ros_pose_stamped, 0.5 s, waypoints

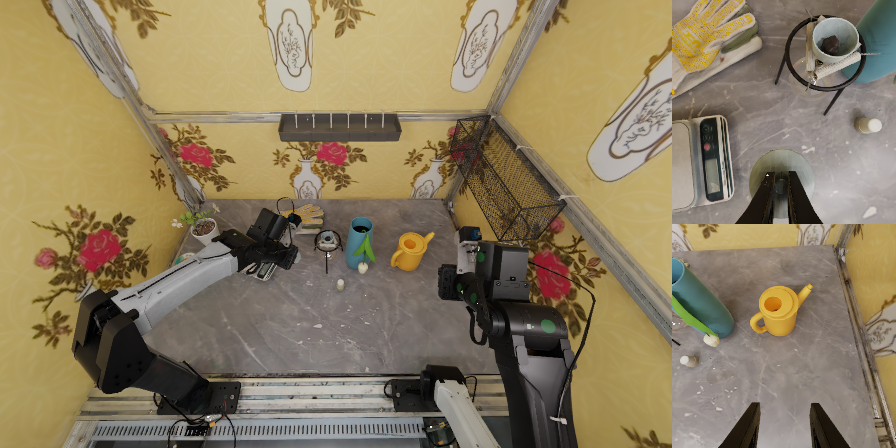R 212 -324 293, 70 -6 -71, -8 -100 0, 34. L 351 80 168, 47 -27 -84, -50 -87 0, 8. Camera -60 -59 800, 64 0 -77, -1 -100 -1
right_pose: {position: {x: 0.2118, y: -0.3236, z: 0.2932}, orientation: {x: 0.924, y: -0.036, z: 0.380, w: 0.016}}
right_gripper: {position: 0.0342}
left_pose: {position: {x: 0.3510, y: 0.0797, z: 0.1683}, orientation: {x: 0.926, y: -0.249, z: 0.275, w: 0.074}}
left_gripper: {position: 0.0083}

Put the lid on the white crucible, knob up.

right_pose: {position: {x: 0.2114, y: -0.3236, z: 0.2936}, orientation: {x: 0.924, y: -0.040, z: 0.379, w: 0.015}}
right_gripper: {position: 0.0337}
left_pose: {position: {x: 0.4070, y: -0.0048, z: 0.1823}, orientation: {x: 0.906, y: -0.306, z: 0.278, w: 0.089}}
left_gripper: {position: 0.0000}
